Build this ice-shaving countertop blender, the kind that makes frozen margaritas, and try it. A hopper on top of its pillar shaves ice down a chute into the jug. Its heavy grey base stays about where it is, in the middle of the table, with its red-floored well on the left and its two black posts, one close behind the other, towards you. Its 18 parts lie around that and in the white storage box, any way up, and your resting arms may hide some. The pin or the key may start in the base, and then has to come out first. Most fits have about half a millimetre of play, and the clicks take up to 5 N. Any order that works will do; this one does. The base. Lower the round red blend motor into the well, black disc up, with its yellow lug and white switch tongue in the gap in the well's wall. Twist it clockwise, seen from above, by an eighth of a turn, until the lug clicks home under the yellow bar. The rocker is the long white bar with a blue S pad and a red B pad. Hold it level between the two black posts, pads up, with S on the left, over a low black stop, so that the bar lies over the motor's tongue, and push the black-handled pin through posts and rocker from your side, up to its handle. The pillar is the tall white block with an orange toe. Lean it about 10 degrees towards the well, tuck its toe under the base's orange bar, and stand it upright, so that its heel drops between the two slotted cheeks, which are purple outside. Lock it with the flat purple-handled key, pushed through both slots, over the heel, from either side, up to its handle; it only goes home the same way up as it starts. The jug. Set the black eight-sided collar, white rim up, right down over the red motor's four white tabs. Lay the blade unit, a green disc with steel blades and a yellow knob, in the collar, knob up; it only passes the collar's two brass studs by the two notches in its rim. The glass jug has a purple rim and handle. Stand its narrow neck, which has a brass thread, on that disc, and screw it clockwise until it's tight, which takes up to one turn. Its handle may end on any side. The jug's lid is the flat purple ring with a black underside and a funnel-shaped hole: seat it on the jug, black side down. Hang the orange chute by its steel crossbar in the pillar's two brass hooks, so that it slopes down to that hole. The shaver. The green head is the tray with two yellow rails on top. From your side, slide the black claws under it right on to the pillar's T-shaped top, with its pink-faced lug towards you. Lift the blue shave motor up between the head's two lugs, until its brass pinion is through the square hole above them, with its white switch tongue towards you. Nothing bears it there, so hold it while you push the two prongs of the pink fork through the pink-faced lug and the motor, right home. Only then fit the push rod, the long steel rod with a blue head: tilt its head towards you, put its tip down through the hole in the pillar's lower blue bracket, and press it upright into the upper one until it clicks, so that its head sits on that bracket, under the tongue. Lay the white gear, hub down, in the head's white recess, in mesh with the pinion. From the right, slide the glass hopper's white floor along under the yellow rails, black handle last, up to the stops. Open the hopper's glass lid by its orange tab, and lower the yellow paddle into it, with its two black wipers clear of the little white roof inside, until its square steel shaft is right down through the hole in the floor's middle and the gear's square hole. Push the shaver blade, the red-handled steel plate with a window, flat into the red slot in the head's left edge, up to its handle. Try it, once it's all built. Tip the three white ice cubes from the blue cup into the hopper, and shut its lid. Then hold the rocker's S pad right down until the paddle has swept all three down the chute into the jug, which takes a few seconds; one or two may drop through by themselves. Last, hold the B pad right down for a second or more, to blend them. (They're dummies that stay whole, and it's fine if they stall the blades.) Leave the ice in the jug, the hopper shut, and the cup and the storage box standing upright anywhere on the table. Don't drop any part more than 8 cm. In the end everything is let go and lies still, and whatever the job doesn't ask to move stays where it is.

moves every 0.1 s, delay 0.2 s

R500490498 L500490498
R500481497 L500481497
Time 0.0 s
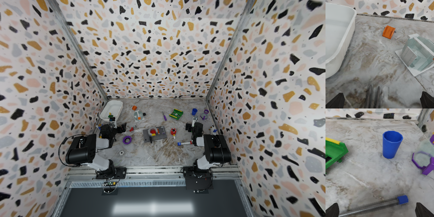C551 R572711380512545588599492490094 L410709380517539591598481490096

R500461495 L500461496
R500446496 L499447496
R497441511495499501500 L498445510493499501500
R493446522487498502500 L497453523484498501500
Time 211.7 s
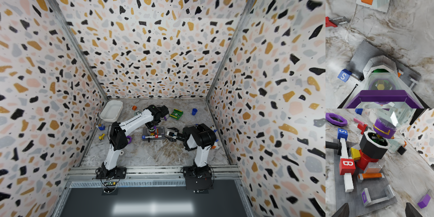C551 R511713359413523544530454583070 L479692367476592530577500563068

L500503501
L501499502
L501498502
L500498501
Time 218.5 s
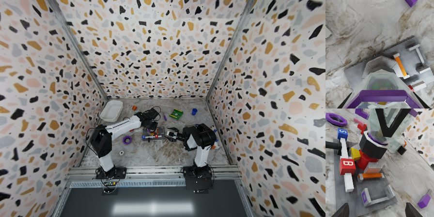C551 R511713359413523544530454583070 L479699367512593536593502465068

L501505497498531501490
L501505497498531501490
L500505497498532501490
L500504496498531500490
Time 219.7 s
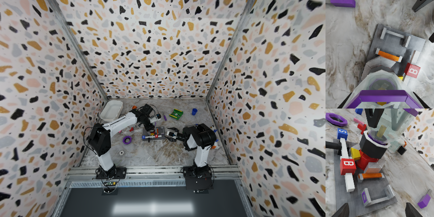C551 R511713359413523544530454583070 L481699367532593518541503409068

L499504499497523500490
L499504499497523500490
L498505499497523500490
L498504499497523500490
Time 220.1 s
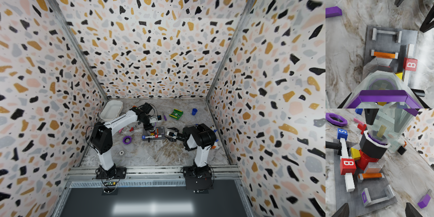C551 R511713359413523544530454583070 L481699366534593510521503402068

L498504500497523500490
L498504500497523501490
L497504500498523500490
L496504499498523500490
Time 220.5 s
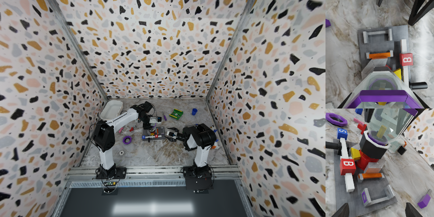C551 R511713359413523544530454583070 L482699366535594502500502400068

L495505499498522500490
L496504500497517500490
L500500500500500500490
L500500500500500500490
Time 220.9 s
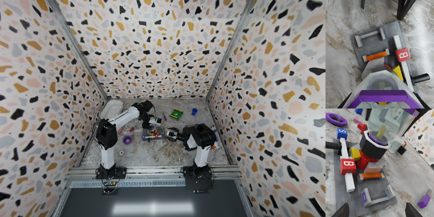C551 R511713359413523544530454583070 L482699366534594496481502402068

hold
hold
hold
L500500500500500500526
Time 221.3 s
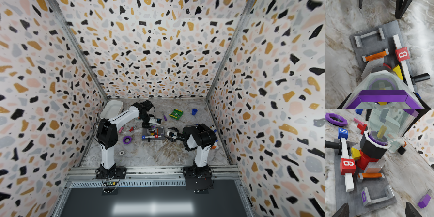C551 R511713359413523544530454583070 L481699366534594495480502402068

L500500500500500500526
L501500500499500499522
L503499498
L504498497498501497500
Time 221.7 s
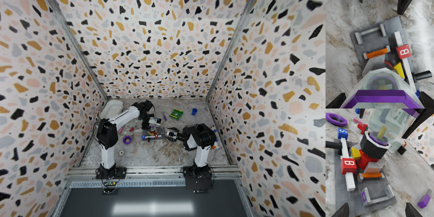C551 R511713359413523544530454583070 L480700367532595497480503402091

L504498498498501497500
L505498498498501497500
L505498498498501497500
L505498498499501497500
L506498499499501496500
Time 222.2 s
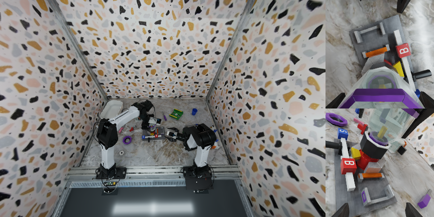C551 R511713359413523544530454583070 L480700367531595497480503402091

L506498499499501496500
L506498499499501496500
L506498498498501496500
L506498498498501496500
L506498498499501496500
L506498499499501496500
L506498499499501496500
L506498498498501496500
L506498498498501496500
L506498498498501496500
L506498499499501496500
L506498499499501496500
L506498499499501496500
L506498498498501496500
L506498498498501496500
L506498498498501496500
L506498499499501496500
L506498499499501496500
L506498499499501496500
L505498498498501497500
L505499498498501497500
R500488500 L502490498498501497500
R499477500 L499482500499500497500
R509478511496506498496 L497476500499500497500
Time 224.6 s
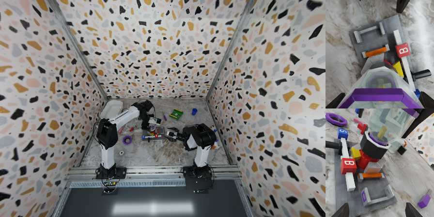C551 R511713359413524544530454584070 L480700367531595496480503402091

R519488522491511496500 L494473499498500497500
R529505530483517493493 L492472498498501497500
R536515531479520492495 L491473496497501498500
R539515526478521492493 L491473495497501498500
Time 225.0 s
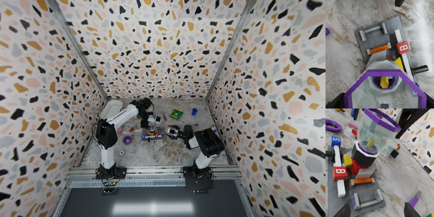C551 R514705362416524548533454582066 L479693368532595498481504402091

R541513522478521492495 L491472494496501498500
R542510517478521492493 L490469495496501498500
R543508513479521492495 L489467495496501498500
R543507506479520493493 L492465497499501496496
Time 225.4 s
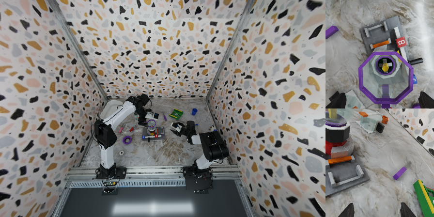C551 R526708371429540558547466582057 L476684369532595499481506402091

R542506501479519493495 L497466499501502494500
R533504498483515495500 L500477498501502494500
R532501495484514495495 L507478507503504491493
R534499493484515494495 L512477515506506488493
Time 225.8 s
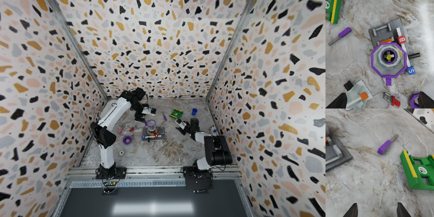C551 R538710374444555561560477576049 L473670370536593505481512403089

R529497494486513495500 L513479518506506487500
R529494493487513495500 L517497527503508486493
R529495490486513495500 L520515535500510487493
R530494489486513495500 L523522541499510486500
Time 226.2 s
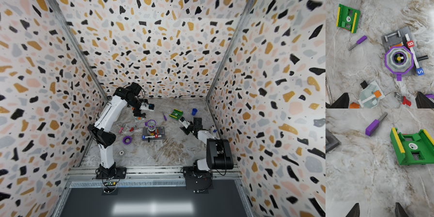C551 R547710372454566559569484571044 L474659373546588513479525405083

R529492489487513495500 L522528541499510486493
R528491488486513496500 L521530537499511486493
R528492487486513496500 L520532536499511486495
R521492489489510497500 L517526527498509489500
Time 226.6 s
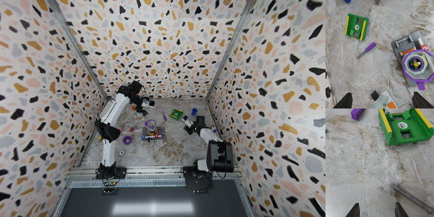C551 R556709370464576555577490564044 L478664384555583509475527407074

R521492489489509496500 L514532522496507490493
R522491489488510496500 L512537518494507491493
R527489491488511496500 L510545519493507491500
R520492492490509497500 L509542517493505493500
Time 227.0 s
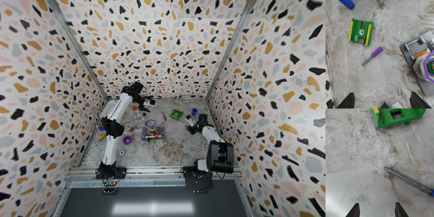C551 R562708367472583549582495557044 L481671393562578506471530409068

R520496490488509497500 L507546512491504495493
R521497489485510497500 L507544506490503496493
R527494491484512496500 L506550504487503496500
R532491491483513495500 L505560499486502497500
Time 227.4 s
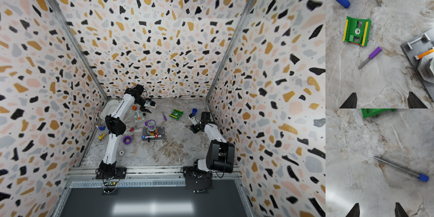C551 R568705366478588543587497550044 L482681397564576499468526409063

R534492488481514495500 L503564494485502498500
R528494486483511496500 L503551492489502498500
R529494484480512495500 L505532492496501496500
R532493481478513495500 L506526489499501495500
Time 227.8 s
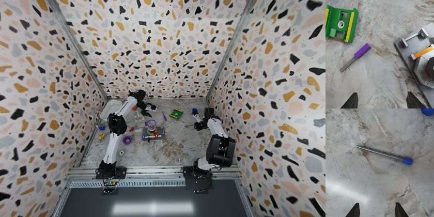C551 R578703366487593533592499539044 L481697395563577488467513407061

R539490480475515494500 L506515490500501495500
R541489476474515494500 L508499500503500494500
R539488470472515495500 L509490506504500493500
R538487466471514495500 L507491502501500494500
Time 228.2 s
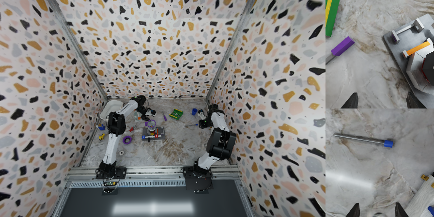C551 R589700365495598518596501527044 L480708391562577485466508406061

R537486462470513496500 L506494499499500495500
R536485459469513496500 L506495497499500495500
R534495458473510497500 L506495497499500495500
R529503458477507498500 L506495497498500496500
